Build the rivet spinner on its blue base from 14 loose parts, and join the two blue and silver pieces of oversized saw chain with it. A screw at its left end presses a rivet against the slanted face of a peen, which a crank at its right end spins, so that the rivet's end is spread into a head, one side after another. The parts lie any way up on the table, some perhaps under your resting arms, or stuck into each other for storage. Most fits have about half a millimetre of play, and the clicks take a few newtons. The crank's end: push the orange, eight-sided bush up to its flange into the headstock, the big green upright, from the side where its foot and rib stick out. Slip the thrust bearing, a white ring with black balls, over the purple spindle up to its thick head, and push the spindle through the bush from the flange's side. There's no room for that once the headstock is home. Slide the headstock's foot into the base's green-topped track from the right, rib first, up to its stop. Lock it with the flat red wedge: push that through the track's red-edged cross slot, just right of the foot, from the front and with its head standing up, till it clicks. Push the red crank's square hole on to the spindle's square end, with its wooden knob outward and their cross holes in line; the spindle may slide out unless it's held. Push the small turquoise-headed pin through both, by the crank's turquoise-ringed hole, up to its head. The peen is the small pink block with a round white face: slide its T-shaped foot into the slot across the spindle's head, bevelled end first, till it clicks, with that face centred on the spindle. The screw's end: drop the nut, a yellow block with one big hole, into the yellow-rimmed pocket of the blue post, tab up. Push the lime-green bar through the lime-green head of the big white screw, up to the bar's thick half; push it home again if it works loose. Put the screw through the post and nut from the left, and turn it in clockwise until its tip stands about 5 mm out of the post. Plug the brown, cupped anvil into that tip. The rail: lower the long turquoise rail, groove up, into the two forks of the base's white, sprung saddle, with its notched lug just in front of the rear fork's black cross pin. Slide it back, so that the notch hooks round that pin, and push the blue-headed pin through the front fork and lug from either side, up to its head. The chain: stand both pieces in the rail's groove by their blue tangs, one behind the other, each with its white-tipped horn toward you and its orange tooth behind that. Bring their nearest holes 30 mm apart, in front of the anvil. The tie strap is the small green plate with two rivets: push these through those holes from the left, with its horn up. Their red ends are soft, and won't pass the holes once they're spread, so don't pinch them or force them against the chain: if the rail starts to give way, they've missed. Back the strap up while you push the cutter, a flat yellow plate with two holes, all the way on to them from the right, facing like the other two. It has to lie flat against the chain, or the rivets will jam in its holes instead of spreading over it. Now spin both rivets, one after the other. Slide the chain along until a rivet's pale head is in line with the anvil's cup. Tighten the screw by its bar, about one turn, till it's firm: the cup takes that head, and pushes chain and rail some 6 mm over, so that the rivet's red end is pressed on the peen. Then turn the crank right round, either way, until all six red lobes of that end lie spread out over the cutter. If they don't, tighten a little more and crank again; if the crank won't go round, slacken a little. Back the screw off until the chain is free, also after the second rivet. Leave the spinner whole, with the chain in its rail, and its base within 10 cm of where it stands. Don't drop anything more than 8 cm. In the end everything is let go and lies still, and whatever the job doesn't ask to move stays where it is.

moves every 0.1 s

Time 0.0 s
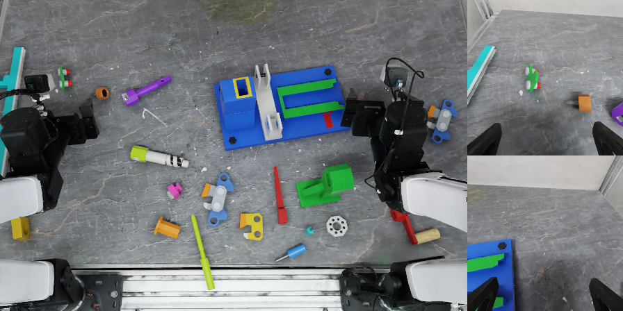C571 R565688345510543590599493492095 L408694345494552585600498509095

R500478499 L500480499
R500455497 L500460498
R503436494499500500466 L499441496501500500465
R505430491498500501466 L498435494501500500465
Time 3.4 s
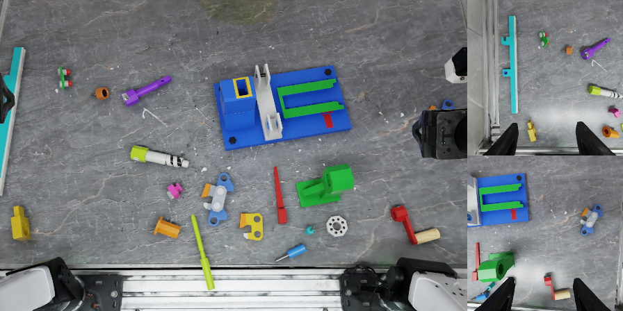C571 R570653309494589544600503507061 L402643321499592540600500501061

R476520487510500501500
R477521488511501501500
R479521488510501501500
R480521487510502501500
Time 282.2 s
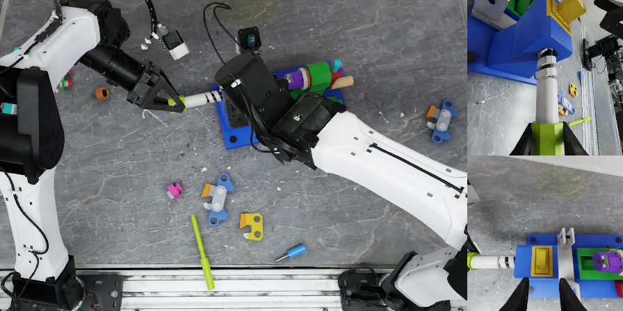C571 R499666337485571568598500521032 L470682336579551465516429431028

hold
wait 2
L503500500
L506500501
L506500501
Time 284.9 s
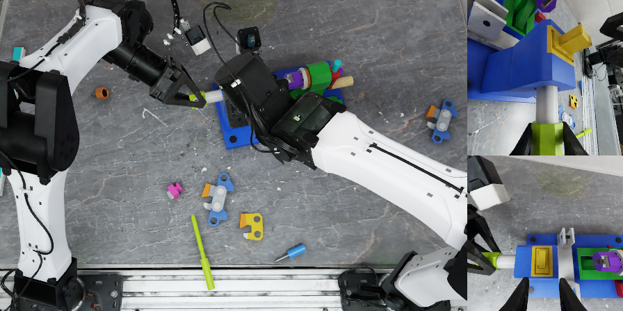C571 R499666337485571568598500521032 L480682338579551465516428432028

L509500502
L508501502
L507501502
L507501502
L507501502
L507501502
L507501502
L507501502
L507501502
L507501503510501502504
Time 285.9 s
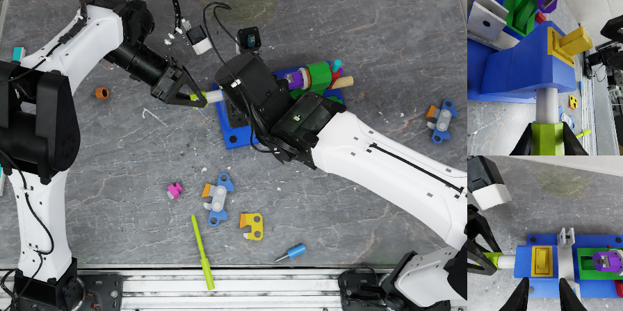C571 R499666337485571568598500521032 L480682338579551465517428433028

L506502504518501504500
L506502503525501505500
L505501505531502507500
L505502506534502509500
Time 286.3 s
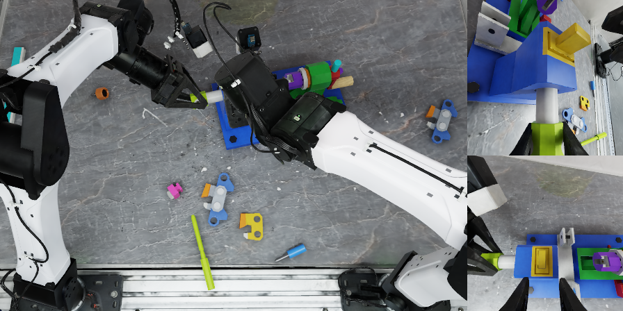C571 R499666337485571568598500521032 L480682339577558476519441421028

L506502506534502509500
L506501507534501509500
L506501507533501508500
L505501506532501508500
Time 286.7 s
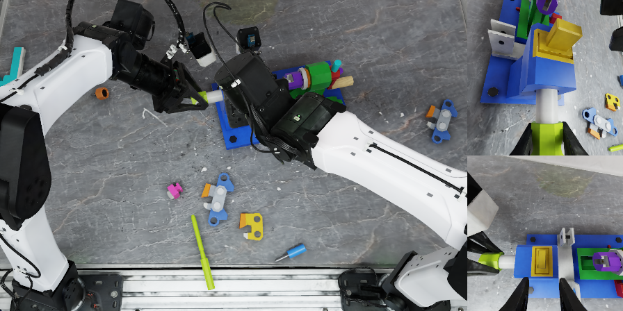C571 R499666337485571568598500521032 L480683339573568494522467408028

L505501506532501508500
L505500506532501509500
L505500506532501509500
L505500506533501509500
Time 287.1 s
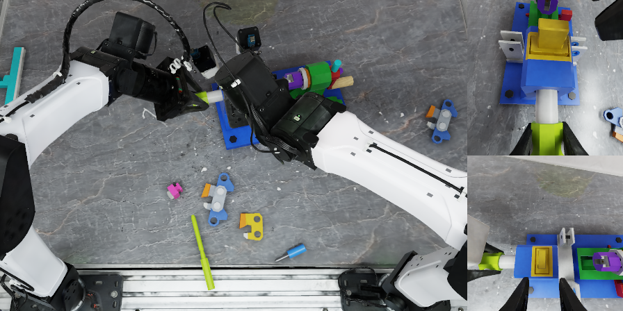C571 R499666337485571568598500521032 L480683340569572512523494403028

L505500506534501508500
L505500506534501508500
L505499506533501508500
L505499506533501509500
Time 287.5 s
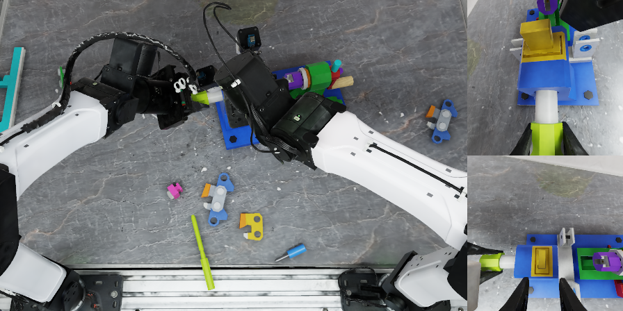C571 R499666337485571568598500521032 L480683340565569532523523405028

L505499506533500509500
L505499506525500507500
L505499505517501505500
L505499504511501503500
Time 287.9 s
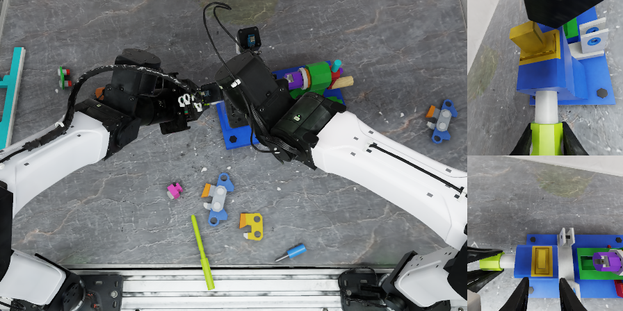C571 R499666337485571568598500521032 L480683340561566544521540411028

L505499504509501502500
L505499504508500502500
L505499503508500502500
L505499503507500502500
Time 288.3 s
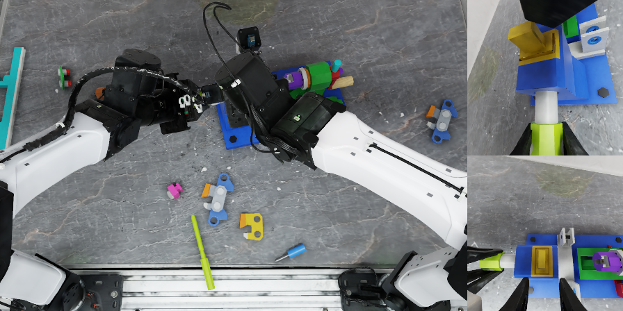C571 R499666337485571568598500521032 L480683341561565545520541411028

L505499503507500501500
L505499503507500501522
L505499503507500501522
L502499504507499501514
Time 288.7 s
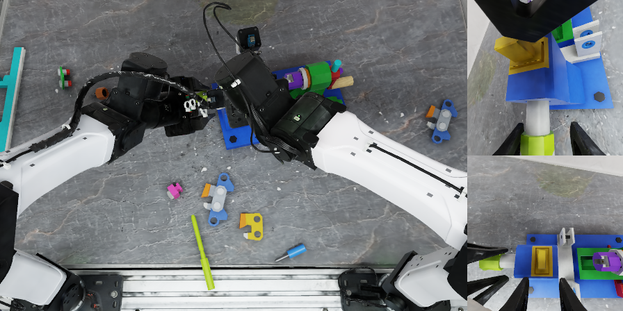C571 R499666337485571568598500521032 L483684339562565544518543411049

L496496508506497501500
L495493509505497500500
L496494507503498500500
L496496503494499498500
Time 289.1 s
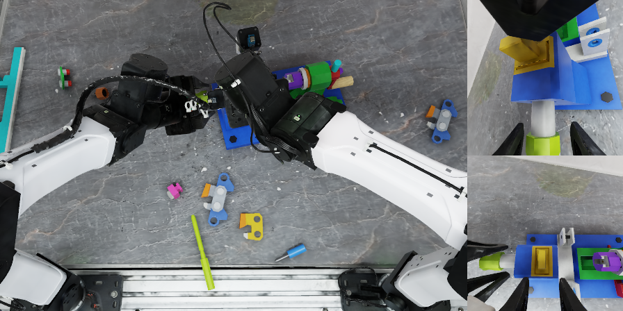C571 R499666337485571568598500521032 L483684341561564547519546413049

L497497501486500497500
L498497500479500495500
L499499498474500494500
L500505491470501494500
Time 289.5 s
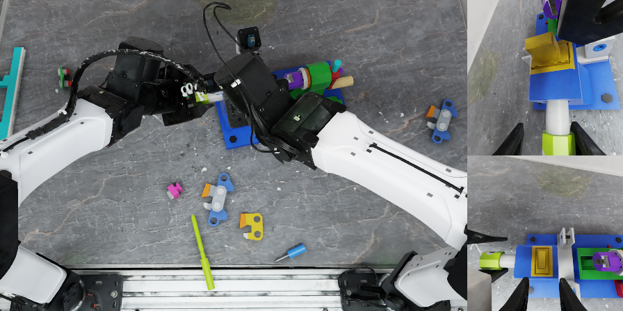C571 R499666337485571568598500521032 L482682343563567539520534408049

L500506488468501493500
L500504488468501493500
L500502488468500493500
L500500487468500493500
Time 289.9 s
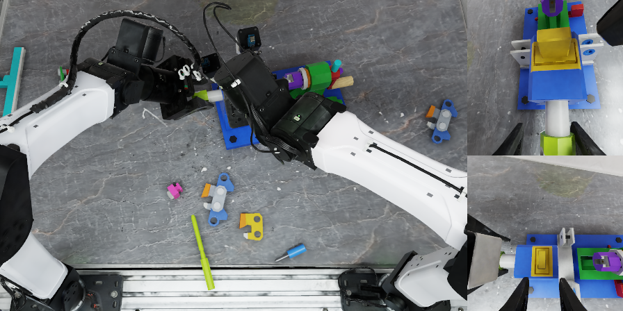C571 R499666337485571568598500521032 L482683343566572521521509403049

L500499487468500492500
L499498487468500492500
L499497487468500492500
L499496487468500492500
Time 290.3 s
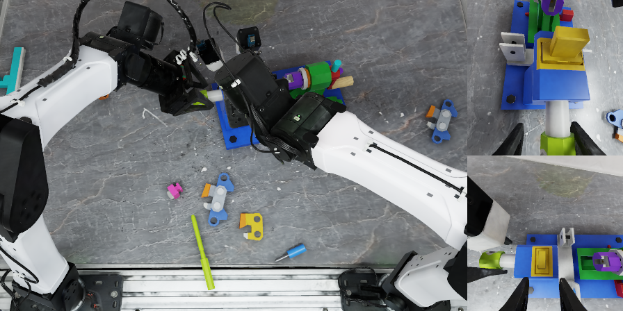C571 R499666337485571568598500521032 L482684342569572502521483404049

L499495487468499492500
L499494487467499492500
L499493487467499492500
L499493487467499492500
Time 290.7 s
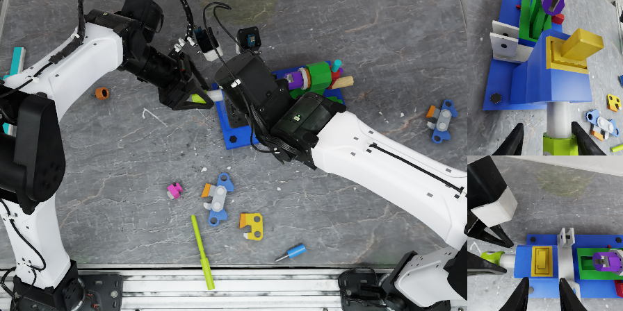C571 R499666337485571568598500521032 L482684342573567485519458411049

L499492487467499492500
L498491488467499491500
L498490488468499491500
L497490489475498493494
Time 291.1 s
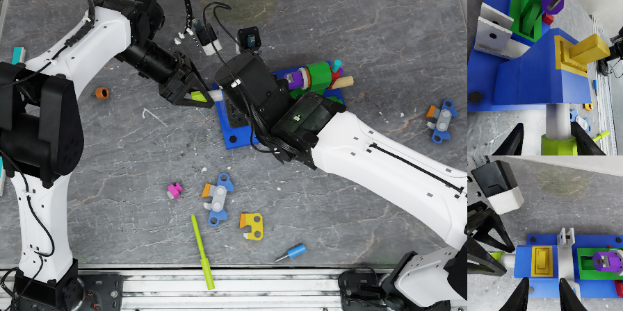C571 R499666337485571568598500521032 L483684341576557468516436425048

L497490490483498495494
L497490493489498496488
L497492495491498497491
L497493496492498497495
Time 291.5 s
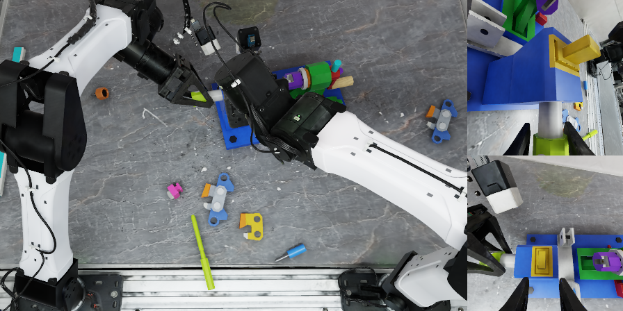C571 R499666337485571568598500521032 L483683339577553465515431429036

L497494498493498498500
L497495498493498498500
L499497497495499499500
L500498496496499499500
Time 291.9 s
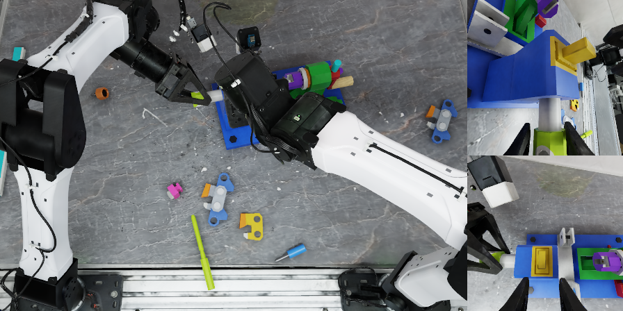C571 R499666337485571568598500521032 L482682340578551464515428432035

L501499496
L501499497498500500494
L501500497499500500494
L500500497499500500492
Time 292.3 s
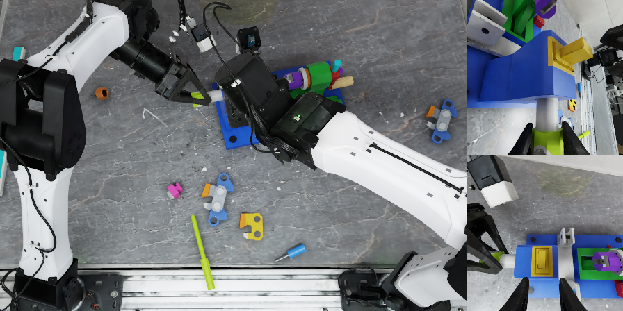C571 R499666337485571568598500521032 L482682340579550464515427433030

L500501498499500501495
L500501498499500501495
L500501498500500501495
L500501498500500501504
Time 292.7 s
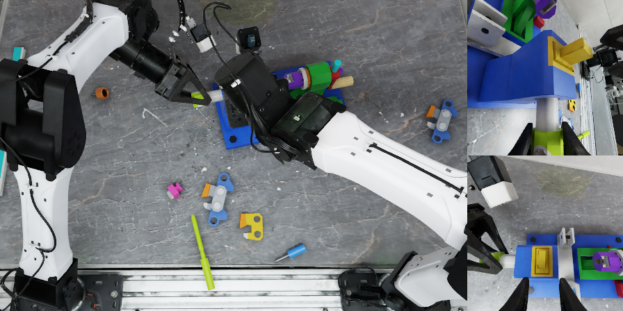C571 R499666337485571568598500521032 L482682339579549464515427434030

hold
hold
hold
hold
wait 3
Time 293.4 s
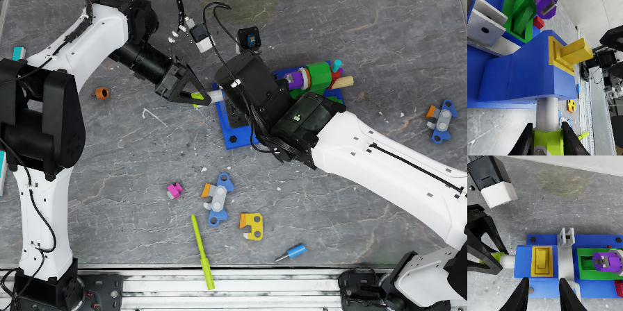C571 R499666337485571568598500521032 L482682339580548464515426434030

hold
hold
hold
hold
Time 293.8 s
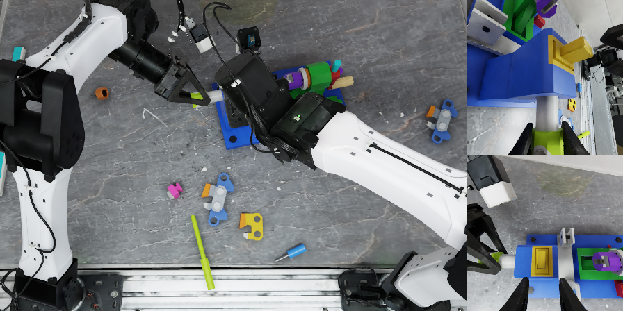C571 R499666337485571568598500521032 L482682339579550464516427433030

hold
hold
L503501502507500502500
L505501503515500503500
L508500504522500505500
